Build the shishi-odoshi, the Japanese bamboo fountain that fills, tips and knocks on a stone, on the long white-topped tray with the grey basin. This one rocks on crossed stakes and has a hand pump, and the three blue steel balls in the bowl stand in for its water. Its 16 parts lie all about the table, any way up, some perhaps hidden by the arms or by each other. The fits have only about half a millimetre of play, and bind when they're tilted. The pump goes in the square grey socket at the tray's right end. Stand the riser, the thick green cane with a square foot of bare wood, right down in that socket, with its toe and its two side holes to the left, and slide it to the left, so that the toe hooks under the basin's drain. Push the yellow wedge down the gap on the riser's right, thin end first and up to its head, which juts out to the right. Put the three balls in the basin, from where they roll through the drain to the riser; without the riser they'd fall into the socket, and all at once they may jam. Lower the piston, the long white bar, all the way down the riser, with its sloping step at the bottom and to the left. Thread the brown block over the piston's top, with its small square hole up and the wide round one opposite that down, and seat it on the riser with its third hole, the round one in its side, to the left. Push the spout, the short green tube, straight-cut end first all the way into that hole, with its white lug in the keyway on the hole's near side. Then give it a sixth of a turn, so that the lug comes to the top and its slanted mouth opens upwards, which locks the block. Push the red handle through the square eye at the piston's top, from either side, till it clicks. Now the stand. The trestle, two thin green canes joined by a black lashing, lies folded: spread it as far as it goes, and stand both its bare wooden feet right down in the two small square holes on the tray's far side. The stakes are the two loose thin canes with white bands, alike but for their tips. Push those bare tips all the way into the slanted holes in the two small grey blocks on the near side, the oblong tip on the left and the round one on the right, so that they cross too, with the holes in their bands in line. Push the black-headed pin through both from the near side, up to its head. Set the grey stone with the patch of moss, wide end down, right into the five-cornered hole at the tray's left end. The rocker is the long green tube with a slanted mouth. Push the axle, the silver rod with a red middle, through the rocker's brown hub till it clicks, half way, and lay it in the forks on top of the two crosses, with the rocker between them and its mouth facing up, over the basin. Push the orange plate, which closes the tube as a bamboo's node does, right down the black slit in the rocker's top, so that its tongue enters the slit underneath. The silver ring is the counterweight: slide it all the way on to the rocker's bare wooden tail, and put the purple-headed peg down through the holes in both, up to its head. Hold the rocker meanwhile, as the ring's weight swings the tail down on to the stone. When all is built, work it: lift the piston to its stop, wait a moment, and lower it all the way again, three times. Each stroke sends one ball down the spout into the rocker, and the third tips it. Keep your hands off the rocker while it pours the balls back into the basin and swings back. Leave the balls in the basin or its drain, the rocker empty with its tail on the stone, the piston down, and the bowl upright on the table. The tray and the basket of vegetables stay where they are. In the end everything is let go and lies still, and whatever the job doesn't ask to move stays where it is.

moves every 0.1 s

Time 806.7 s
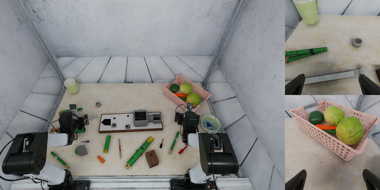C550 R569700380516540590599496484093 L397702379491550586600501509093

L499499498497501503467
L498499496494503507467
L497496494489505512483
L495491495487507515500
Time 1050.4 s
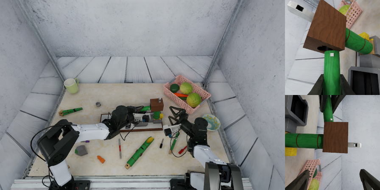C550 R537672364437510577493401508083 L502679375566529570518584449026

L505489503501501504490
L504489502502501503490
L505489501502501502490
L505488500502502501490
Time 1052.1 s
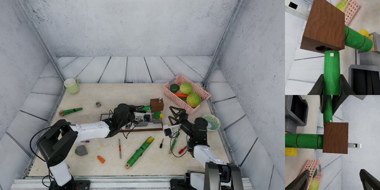C550 R537672364437510577493401508083 L502679375563534570513584448026

L505487499503502496490
L505487499502502496490
L505488499502502496490
L504488499502502496490
L504488499502502496490
L504488499502502496490
L504488499502502496490
L504489499502502496490
L504489499502502497490
L504489499502501497490
L504490499502501497490
L504490499502501497490
L504491499502501497490
L504491499502501497490
L504491499502501497490
L504491499502501497490
L504491499502501497490
L504491499502501497490
L504491499502501497490
L504491499502501497490
L504491499502501497490
L502492500502501498490
L501494500
L499496501501500499490
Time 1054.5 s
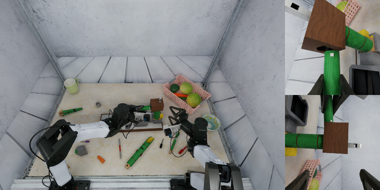C550 R537672364437510577493401508083 L502679375564533570513584448026

L497498501
L496500501500500500490
L494502502
L492502501
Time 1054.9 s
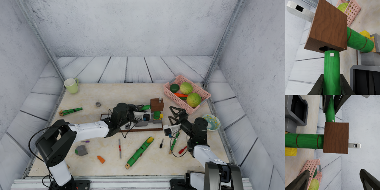C550 R537672364437510577493401508083 L502678376565532569513584448026

L489503501
L488505500
L483514501498496504490
L481523501496496506490
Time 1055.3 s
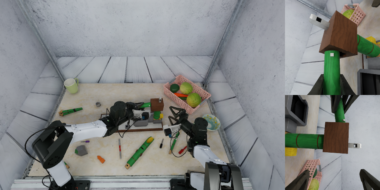C550 R537672364437510577493401508083 L502671375568526568516586451026

L480527501496496507490
L480527502496495507490
L480528504496494507490
L480529505496493508490
